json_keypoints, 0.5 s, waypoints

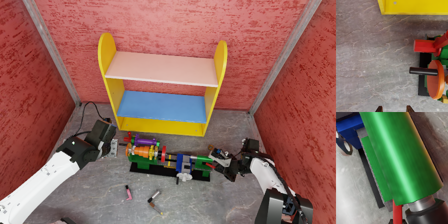R 291 -271 100, 25 53 -81, 90 -44 -1, 8. L 312 209 221, 58 6 -81, 3 -100 -4, 22. Camera -60 -33 882, 66 0 -75, 4 -100 3
{"right": {"points": [261.1, -334.3, 197.7, 278.4, -264.7, 100.5, 303.5, -276.9, 100.3]}, "left": {"points": [242.8, 202.7, 319.1, 313.0, 188.2, 220.5, 311.5, 230.6, 222.4]}}

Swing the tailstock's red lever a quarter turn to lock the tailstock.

{"right": {"points": [224.8, -308.7, 200.4, 274.8, -260.9, 101.9, 286.0, -277.4, 101.6]}, "left": {"points": [242.6, 202.7, 319.3, 312.7, 188.1, 220.8, 311.3, 230.4, 222.6]}}
